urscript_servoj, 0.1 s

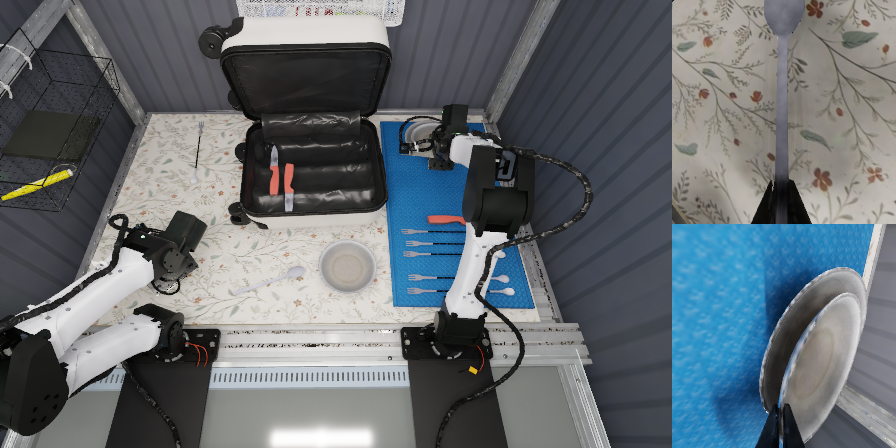R joints -4 118 79 -12 2 -90, 526 -351 56, 63 -8 -77, 77 -6 64, 4. L joints -20 54 26 -54 -29 -61, 157 336 52, 28 43 -86, 70 -70 -12, 9. Camera -179 -47 827, 52 -1 -86, -1 -100 1
servoj([-0.0734, 2.0658, 1.3875, -0.2063, 0.0301, -1.5788]) # right
rq_move(244) # right
servoj([-0.3450, 0.9438, 0.4491, -0.9484, -0.5147, -1.0613]) # left
rq_move(231) # left

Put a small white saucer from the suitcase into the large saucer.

servoj([-0.0778, 2.0921, 1.3865, -0.1471, -0.0470, -1.5851]) # right
rq_move(255) # right
rq_move(255) # left
